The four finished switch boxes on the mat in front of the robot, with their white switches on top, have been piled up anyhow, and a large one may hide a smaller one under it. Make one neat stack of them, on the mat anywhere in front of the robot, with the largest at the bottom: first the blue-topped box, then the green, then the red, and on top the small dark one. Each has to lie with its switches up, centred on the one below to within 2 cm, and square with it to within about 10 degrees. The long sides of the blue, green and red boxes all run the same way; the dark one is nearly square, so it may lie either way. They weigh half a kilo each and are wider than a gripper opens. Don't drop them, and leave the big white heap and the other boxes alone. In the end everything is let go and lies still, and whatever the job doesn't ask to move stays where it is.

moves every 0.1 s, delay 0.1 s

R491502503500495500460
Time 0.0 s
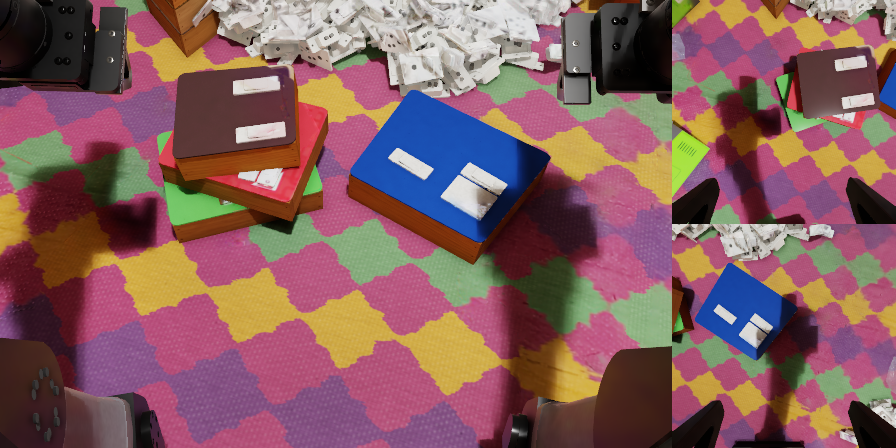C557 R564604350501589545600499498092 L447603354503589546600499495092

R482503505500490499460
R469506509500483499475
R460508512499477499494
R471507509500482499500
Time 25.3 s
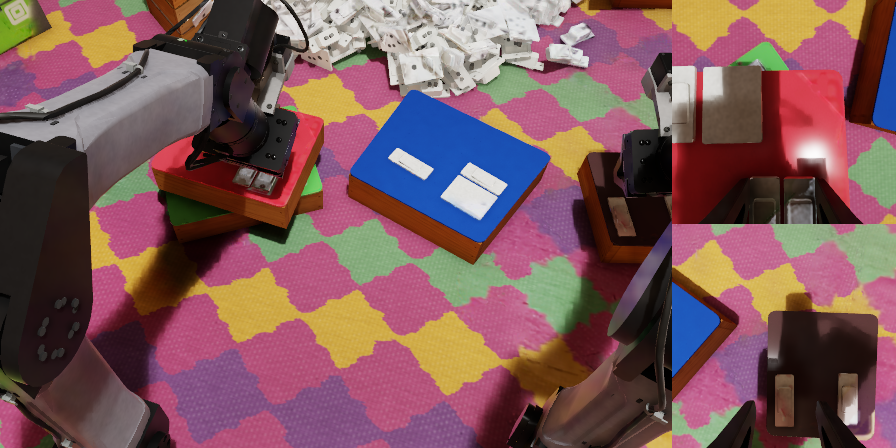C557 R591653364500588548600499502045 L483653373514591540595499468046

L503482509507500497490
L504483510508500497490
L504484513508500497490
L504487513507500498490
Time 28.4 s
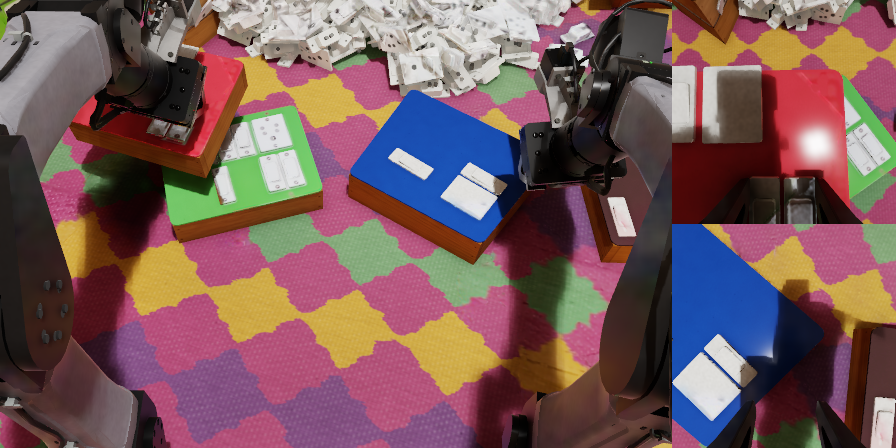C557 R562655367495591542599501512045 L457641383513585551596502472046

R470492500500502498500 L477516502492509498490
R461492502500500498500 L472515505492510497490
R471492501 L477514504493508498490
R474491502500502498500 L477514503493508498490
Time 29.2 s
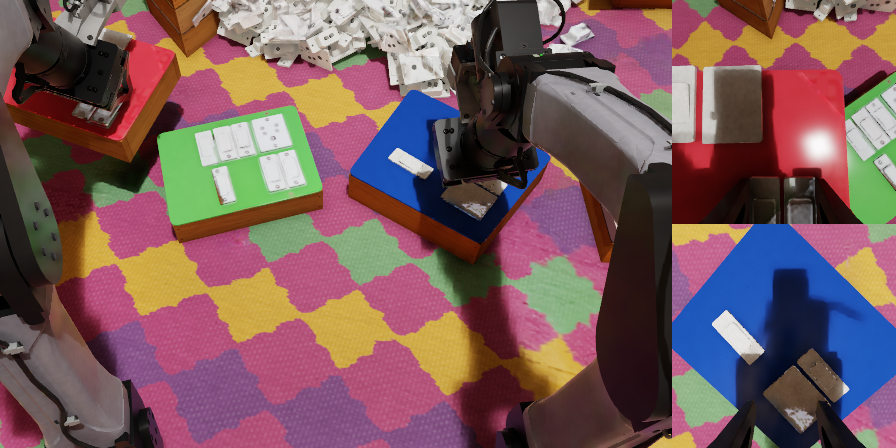C557 R539654368493591540599500517045 L435641389512586549595505469046

R472494505498502497500 L484517500493509495490
R462493506498500497500 L481517504493509494490
R472494504 L487517501494508494490
R474494503499502498500 L492519497494507494490
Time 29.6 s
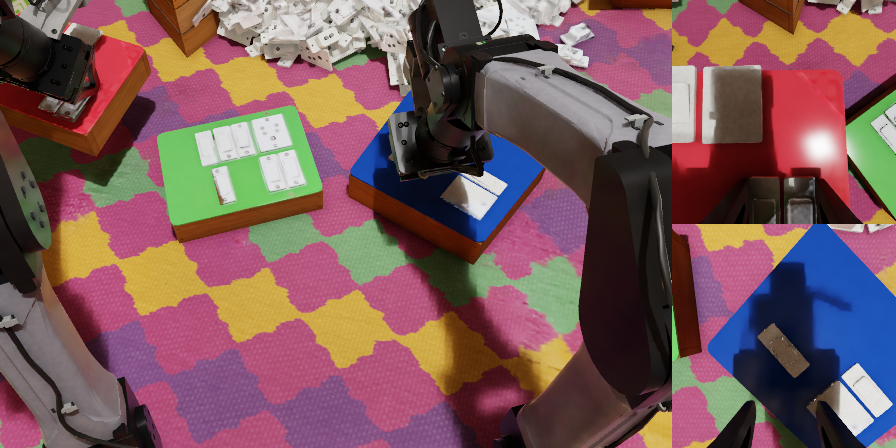C557 R527654370493592538598500519045 L425642392511587549594507467046

R473494504498502498500 L498520495493507493490
R463493506498500497500 L499520498494507492490
R471494504 L501519498494507492490
R473495502498501497500 L505517495494506492490
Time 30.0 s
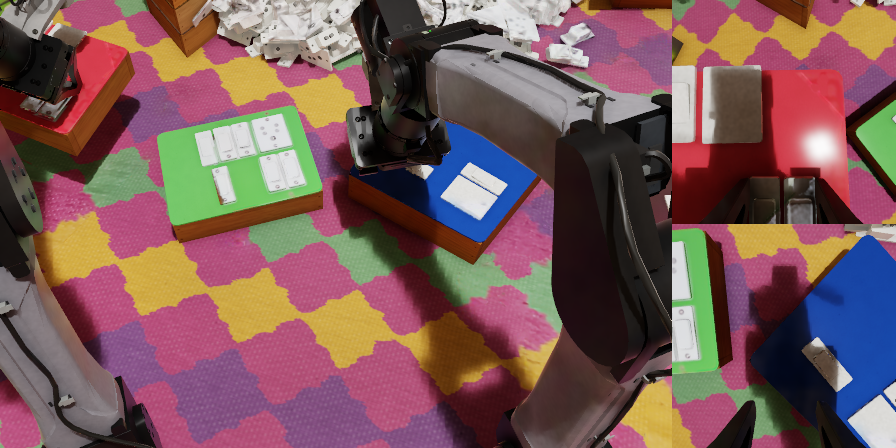C557 R516654371492593536598500521045 L420643393511587548594507466046

R473495502498501497500 L509516494494506492490
R464494505498500497500 L512515494494505492490
R472495502498500497500 L512515495494505492490
R473495502498500497500 L511515495494505492490
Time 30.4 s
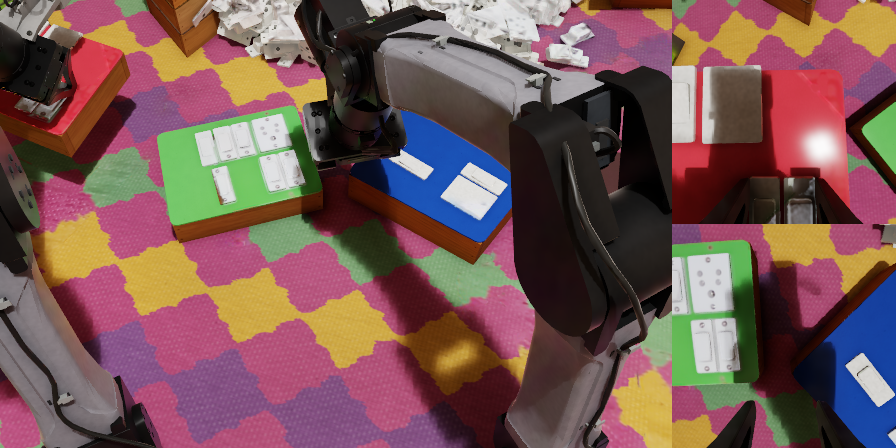C557 R504654373491593535597500523045 L419644393511587547593507465046

R472496502498501497500 L510514495495504492490
R464495504498500497500 L508510494496503494490
R473496501498500497500 L505504495498501496490
R474497500498500496500 L502500497
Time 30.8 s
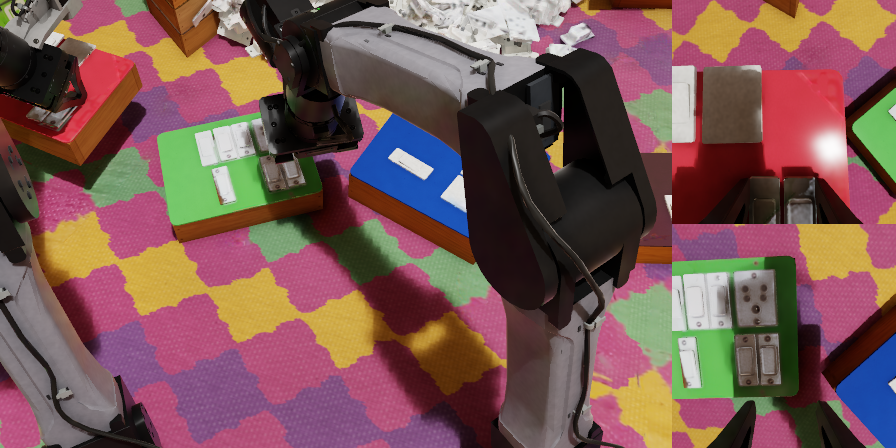C557 R492654374490594533597501525045 L421647392518588543592500461046

R473497500497500496500
R464497503497499496500
R474498500498499496500
R476502498497499495500
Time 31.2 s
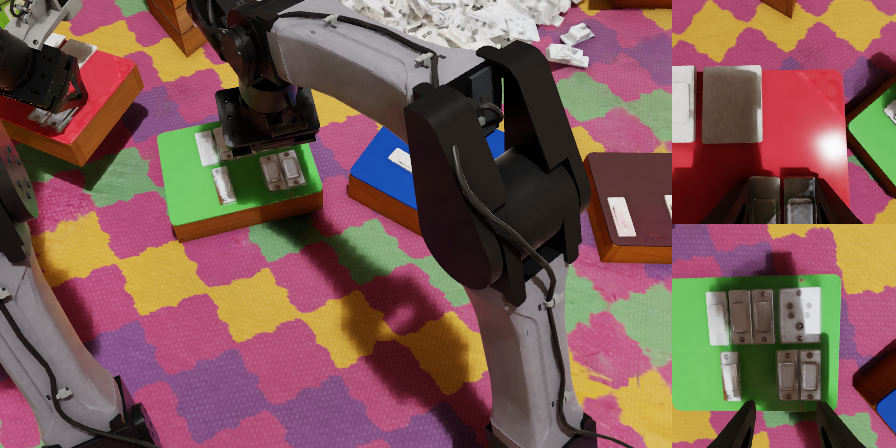C557 R480653376489594532596502527045 L421647392519588543592499461046

R477504498497500495500
R473506501497499495500
R476507499498499495500
R487511496498500495500
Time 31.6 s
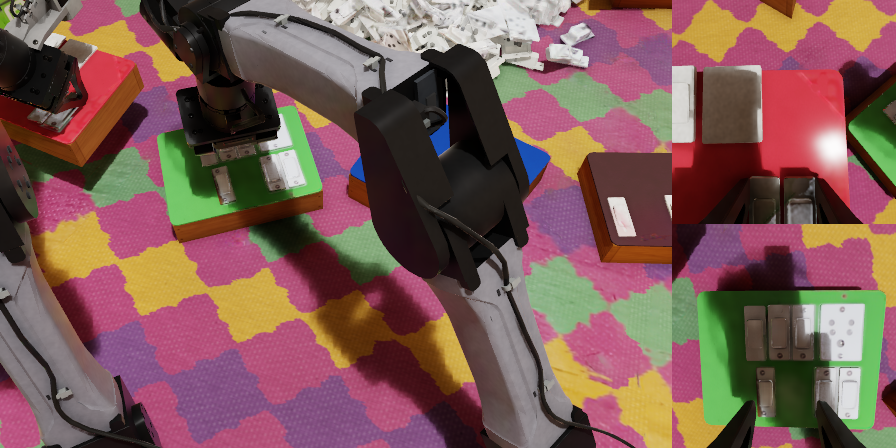C557 R470655377489595530596502529045 L421647392519588543592499461046

R497513496498500495500
R502513497499501496500
R503513498499501496500
R502514498500500496500
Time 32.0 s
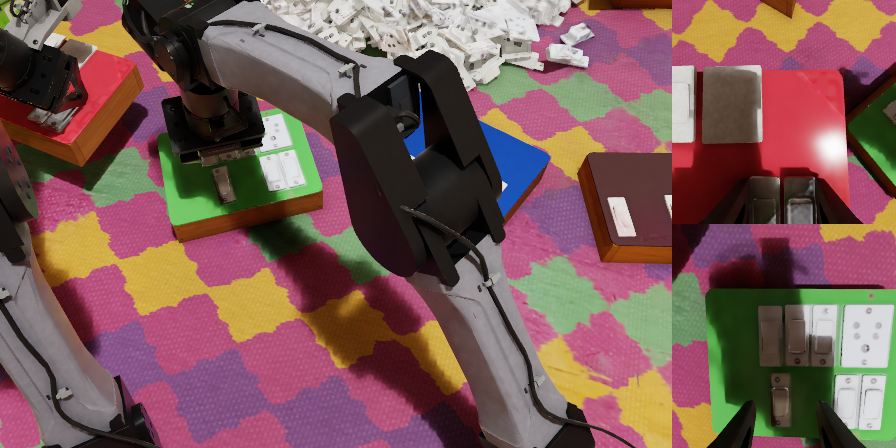C557 R467658377490595528596502529045 L421647392519588543592499461046

R502517498500500496500
R501519498500500496500
R500518498500500496500
R500516498500500496500
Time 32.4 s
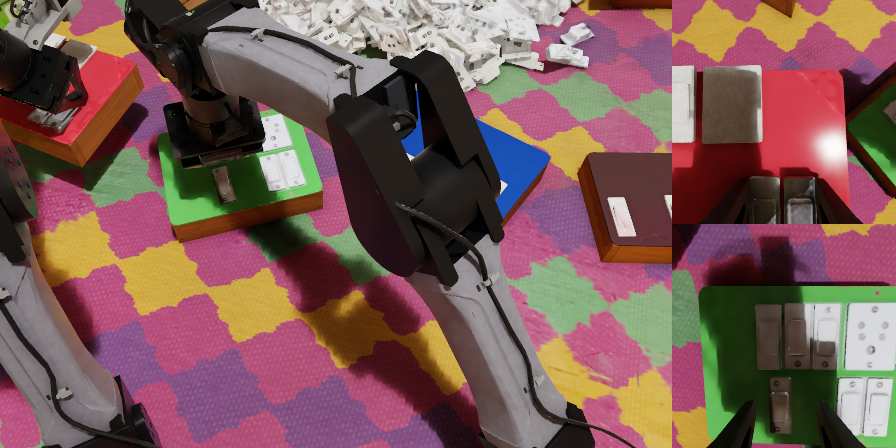C557 R467661377490596528596501529045 L421647391520588543592499461046

R501512498500500496500
R501510498500500496500
R502509497500500496500
R502508497500500496500
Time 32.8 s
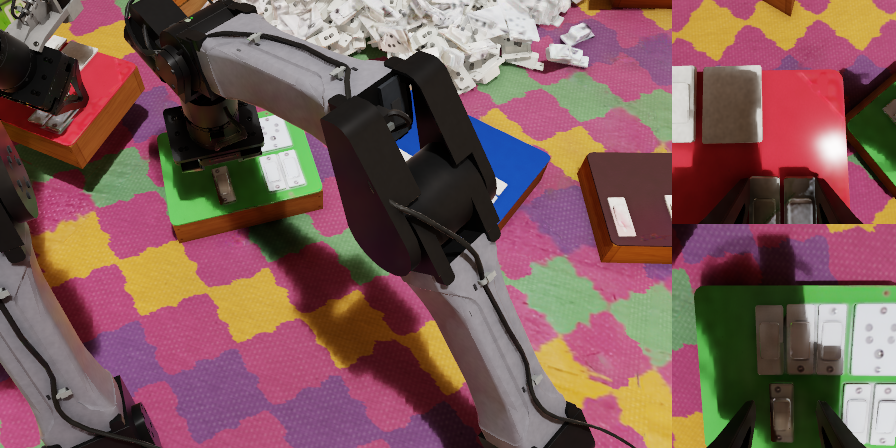C557 R466662377490596528596501529045 L421648391520588543592498461046

R502507498500500496500
R502507497500500496500
R502506497500499497500
R502504498
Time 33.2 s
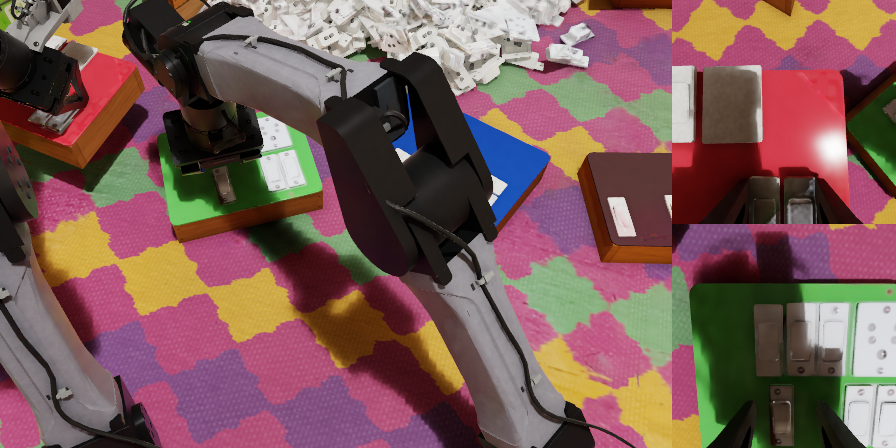C557 R466663377492596528596500529045 L421648391520588543592498461046

R502502499
hold
hold
hold
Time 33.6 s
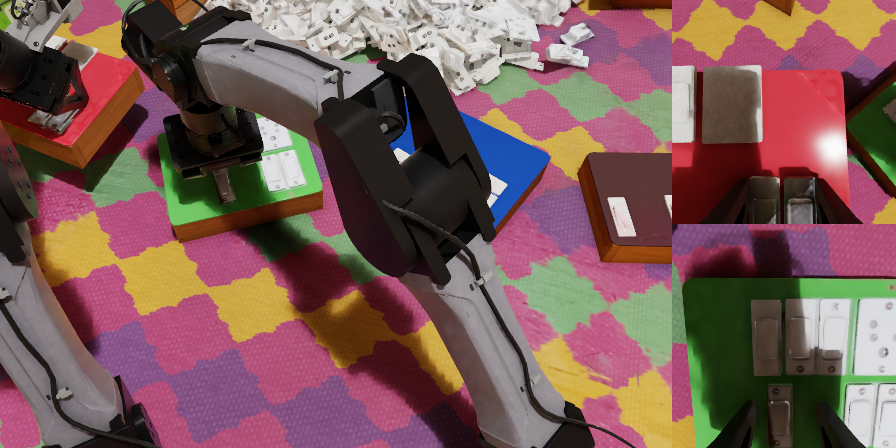C557 R467664376493596528596498529045 L421648391520588543592498461046

R499504500
R498507499
R497509499
R496510499499500500500
R495510499
R495510499
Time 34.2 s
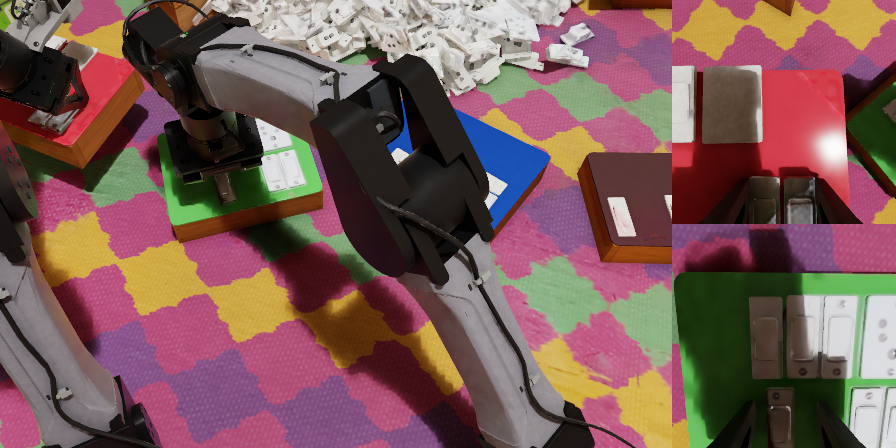C557 R467667376494596527596498529045 L421648391520588543592498461046

R495507500
R496507500
R497506499
R498506499
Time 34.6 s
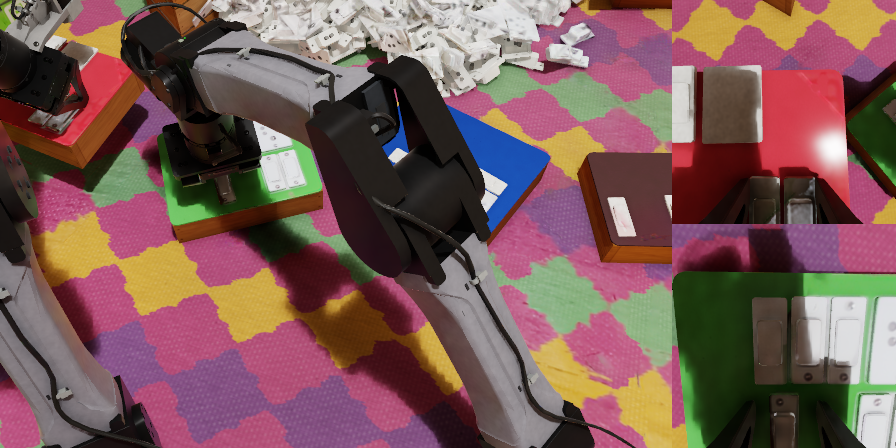C557 R466667376493596528596498529045 L421648391520588543592498461046

R498506498
R498506498
R499506498
R499506498
R500506498
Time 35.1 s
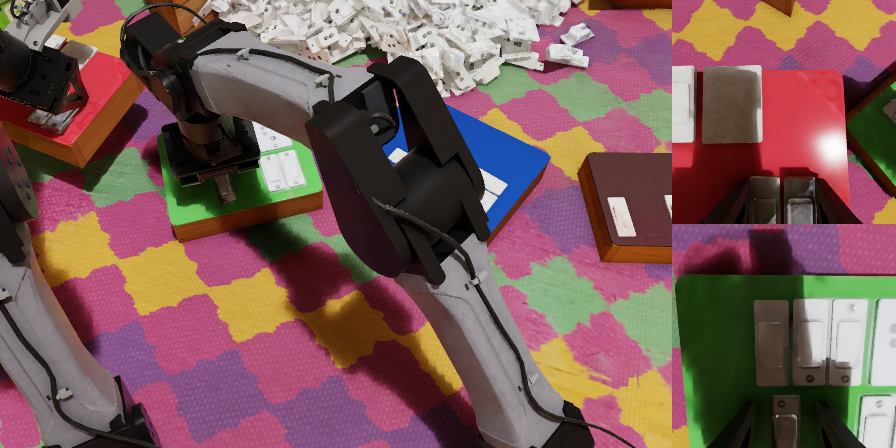C557 R466668376493596528596498529045 L421647391520588543592498461046

R500506498
R500506498
R500505498
R500506498
R500505498
R500505498
R500505498
R500505498
R500505498499500500460
R500505498499500500460
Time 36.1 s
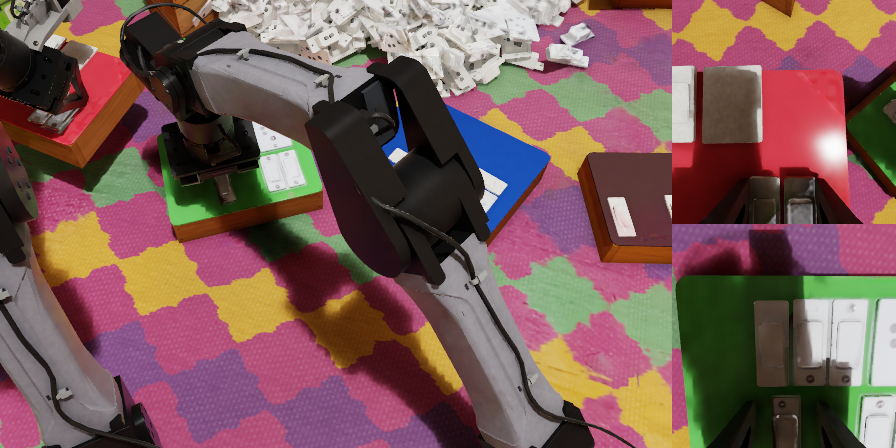C557 R465668376493596529596499529034 L421647391520588543592498461046

R504505498498500499477
R503505497497500500481
R503505497497500500480
R503505497497500499480
R503497497
R503489497
R503482497
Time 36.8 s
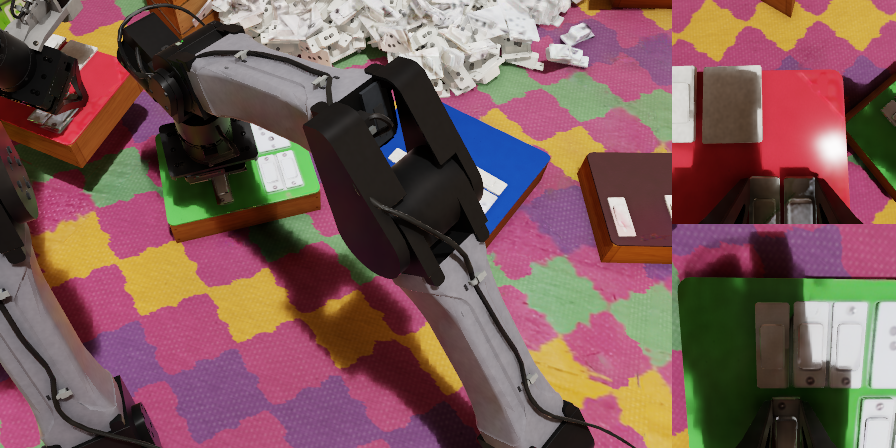C557 R465668376493595529596499529021 L421647391520588543592499461046

R502474498
R502475498
R503476498
R503476498
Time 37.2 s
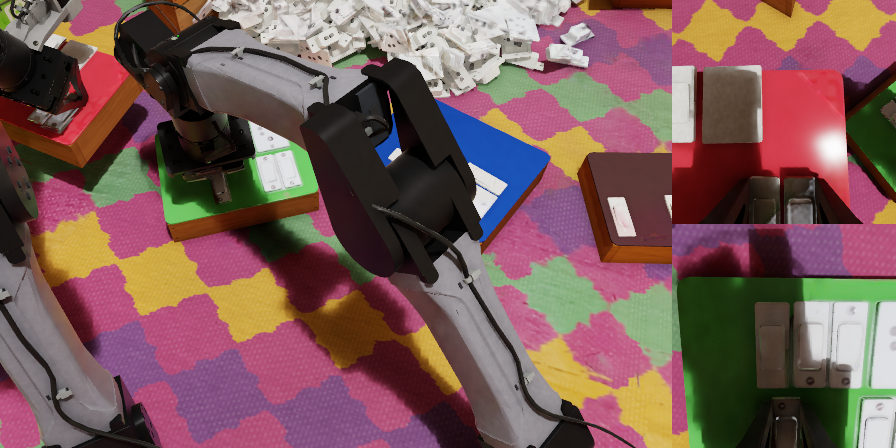C557 R464667376493596528596499528021 L421647391520588543592499461046

R503476498
R503476498
R503476498
R503477499
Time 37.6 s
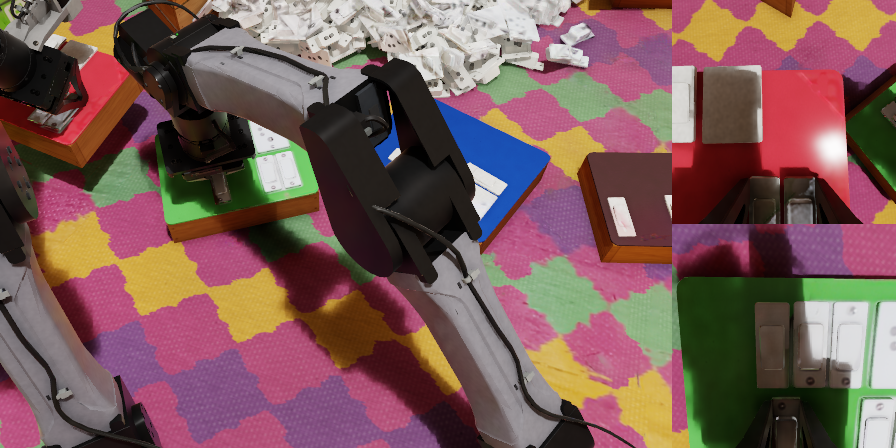C557 R465667376494596526596499528021 L421647391520588543592499461046

R502479502
R499481506504499502490
R497482507505499503490
R497483508505500504490
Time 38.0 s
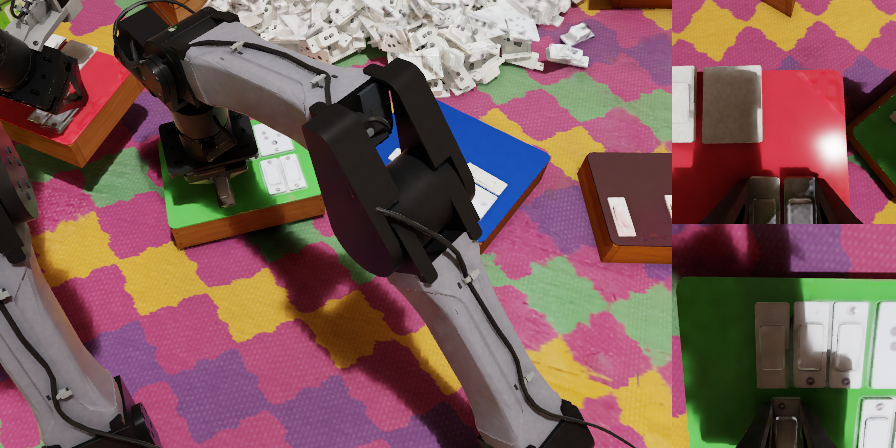C557 R466666374496597522596497529021 L421647391520588543592499461046

R497484508505500504490
R497485508505500504490
R497485507505500504490
R496485507505501504490
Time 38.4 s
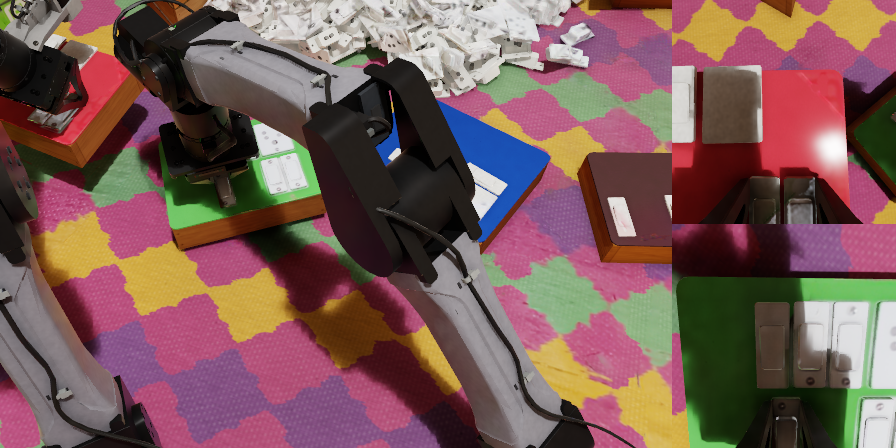C557 R466666374496597522596497529021 L421647391520588543592499461046

R497487506504501503490
R498492504503501502490
R499499503
R500502502
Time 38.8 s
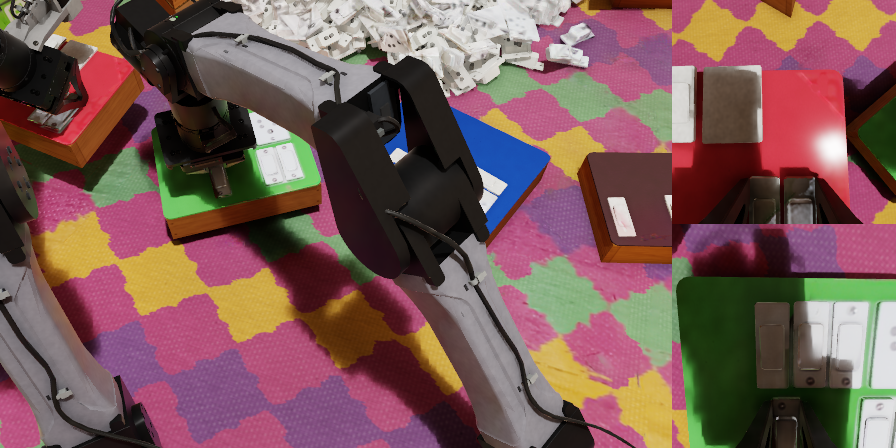C557 R465662375493596526596499530021 L421647391520588543592499461046

R501503501
R501503500
R501503500
R501503500
R501503500
R501503500
R501503500
R501503500
R502489500
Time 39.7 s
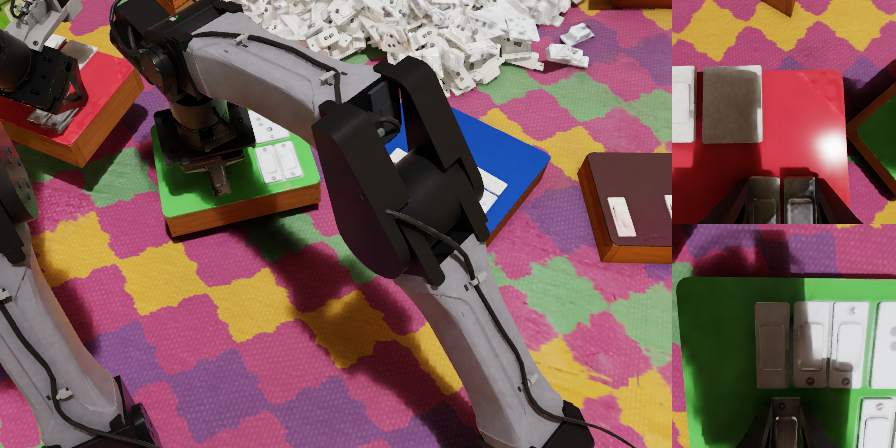C557 R465661375493596527596499529021 L421647391520588543592499461046

R503475499
R510455500500503500490
R516441499499506499490
R533454497498511498490
R548472496497515497490
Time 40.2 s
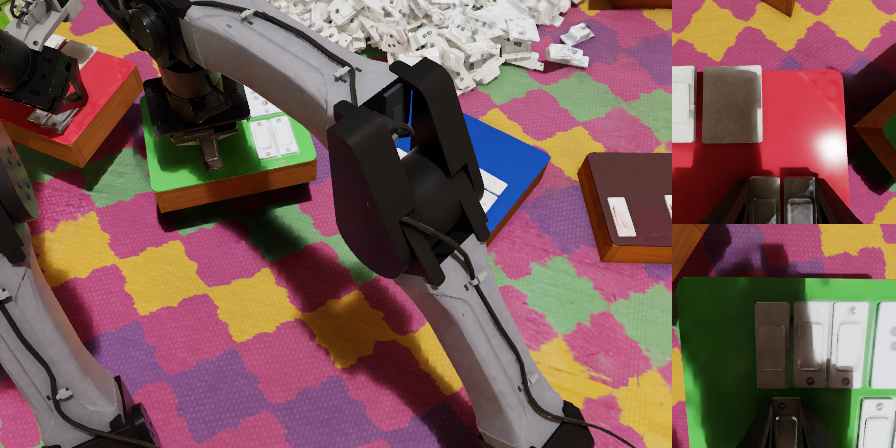C557 R464647377490595530596502527021 L421647391520588543592499461046

R557495494495517495490
R559505493494518494490
R554505496496519496490
R549503497498518498490
